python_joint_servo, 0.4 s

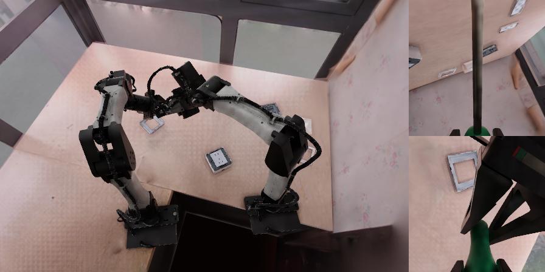R joints 42 100 95 -46 -6 -74, 340 94 233, 40 50 -77, 75 30 59, 25. L joints 5 103 87 -69 55 -69, 359 125 197, 13 -81 -58, 92 -13 38, 24. Camera -142 23 865, 48 -3 -88, -10 -99 -2
right.servo_j([0.726, 1.747, 1.663, -0.796, -0.103, -1.299])
right.gripper.move(0.025)
left.servo_j([0.090, 1.801, 1.526, -1.204, 0.954, -1.201])
left.gripper.move(0.024)

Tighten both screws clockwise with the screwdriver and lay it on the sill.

right.servo_j([0.727, 1.742, 1.655, -0.787, -0.101, -1.299])
right.gripper.move(0.000)
left.servo_j([0.117, 1.812, 1.563, -1.308, 0.954, -1.126])
left.gripper.move(0.050)
